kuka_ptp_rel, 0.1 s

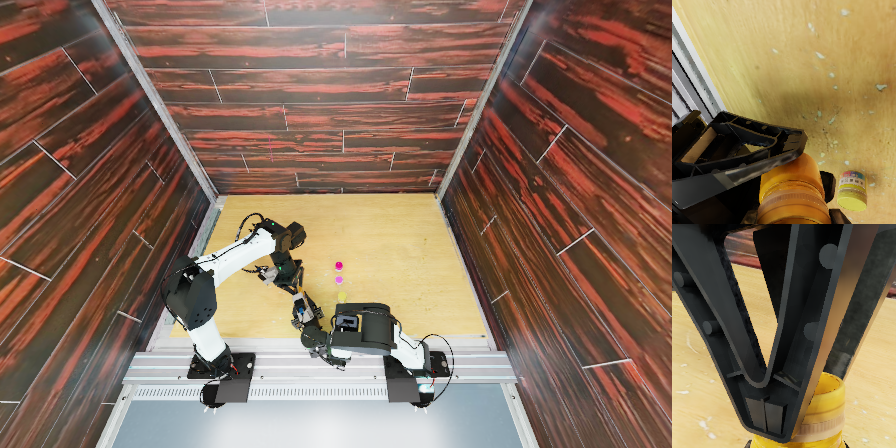R joints 82 123 36 81 60 -2, 197 65 85, 92 38 -7, 38 -92 13, 31. L joints -36 104 83 -78 24 -114, 206 74 125, -35 -26 -90, 93 -21 -30, 31. Camera -112 -56 884, 62 0 -79, 0 -100 0

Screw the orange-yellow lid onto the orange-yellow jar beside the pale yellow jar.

R: GRIP(18.3)
L: PTP_REL {A1 0.00, A2 -0.03, A3 0.08, A4 -0.08, A5 -0.10, A6 7.71}
L: GRIP(17.7)
